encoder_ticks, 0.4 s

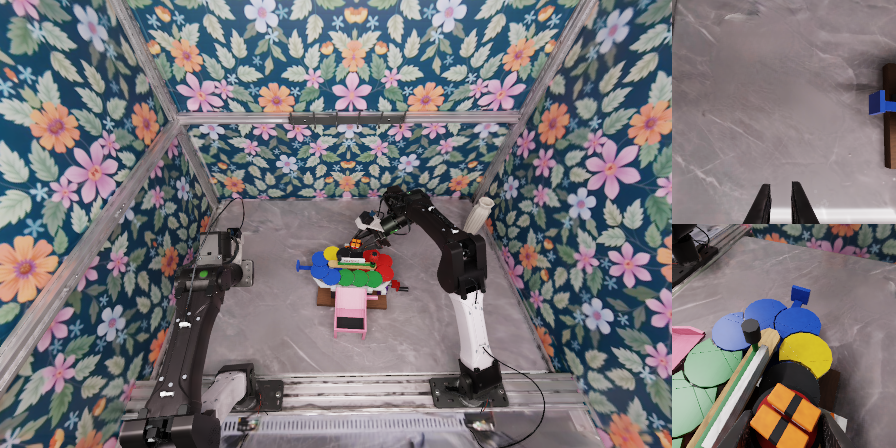R joints 19 134 124 -75 -60 -86, 397 -18 158, -26 83 -49, 95 30 0, 41. L joints 5 59 61 -56 3 3, 269 316 212, 57 0 -82, 0 -100 0, 14. Camera -119 62 883, 64 -1 -77, -1 -100 0
2260,3572,3460,1193,1367,1067,41,2099,2714,2737,1409,2081,2079,14

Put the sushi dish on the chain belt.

2261,3573,3454,1190,1362,1066,36,2099,2714,2737,1409,2081,2079,14
